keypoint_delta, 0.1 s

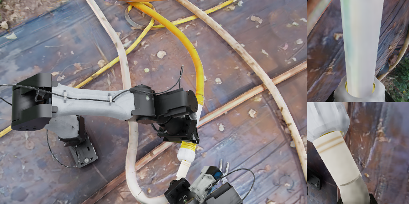R 63 854 10, -22 89 40, 61 45 -66, 25. L 107 873 143, 55 77 -33, 78 -61 -12, 46. Camera 1003, 0 96 29, 100 0 0

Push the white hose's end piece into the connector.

R484518478526499508495479542 L501499502465529507537473497
